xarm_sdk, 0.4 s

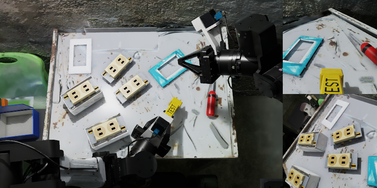R 300 -81 839, 24 84 -49, 62 -52 -59, 0. L 194 -45 716, 82 -51 -24, -55 -83 -11, 22. Camera -1 -8 1504, 31 4 -95, 1 -100 -3
right.set_servo_cartesian([300.2, -80.7, 838.7, -129.8, -40.2, 12.4])
right.set_gripper_position(0)
left.set_servo_cartesian([194.0, -45.4, 715.7, -155.7, -75.0, -57.0])
left.set_gripper_position(196)

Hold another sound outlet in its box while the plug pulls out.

right.set_servo_cartesian([299.9, -79.9, 835.8, -129.9, -39.6, 12.8])
left.set_servo_cartesian([202.0, -54.2, 698.6, -173.5, -84.9, -36.4])
left.set_gripper_position(88)
